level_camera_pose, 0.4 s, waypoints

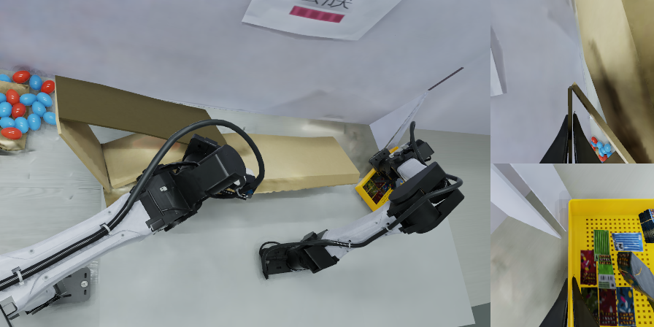R 849 891 382, 40 84 36, 67 0 -74, 3. L 183 651 267, 35 58 73, -13 81 -58, 4. Camera 917, 36 88 32, 93 -38 0
R712723346540584536567500426003 L546663317535558573487581442004

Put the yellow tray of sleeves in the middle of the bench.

R713709343540584537568500426000 L547661323542572555497561421000
